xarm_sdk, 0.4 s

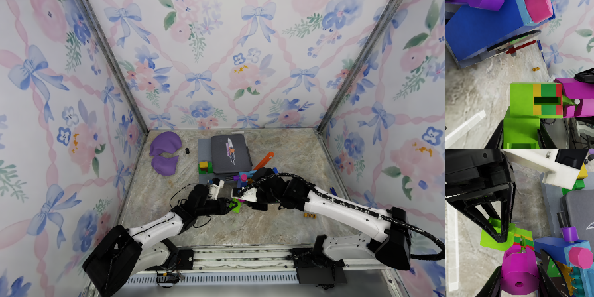R 193 -15 187, 29 51 -81, 95 -9 28, 37. L 187 39 131, 25 -88 -41, -32 -47 82, 30. Camera -116 85 900, 62 -1 -78, -1 -100 0
right.set_servo_cartesian([192.9, -14.9, 187.4, 160.8, -30.7, 94.4])
right.set_gripper_position(339)
left.set_servo_cartesian([187.0, 38.8, 130.7, 116.2, -23.4, 4.6])
left.set_gripper_position(275)

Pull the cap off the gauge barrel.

right.set_servo_cartesian([191.1, -20.0, 190.9, 161.5, -28.9, 92.4])
right.set_gripper_position(220)
left.set_servo_cartesian([187.0, 43.1, 123.6, 119.4, -22.8, 5.1])
left.set_gripper_position(149)
